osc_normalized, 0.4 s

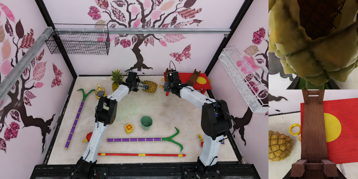R 521 -200 136, 71 -9 -69, -13 -99 0, 48. L 624 23 48, 67 -37 -64, -63 16 -76, 39. Camera -118 65 880, 63 -1 -77, -1 -100 0

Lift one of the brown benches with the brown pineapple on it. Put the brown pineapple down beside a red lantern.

[0.000, 0.004, 0.000, 0.000, 0.000, 0.000, 0.94, -0.017, 0.003, 0.039, 0.000, 0.000, 0.000, 1.00]
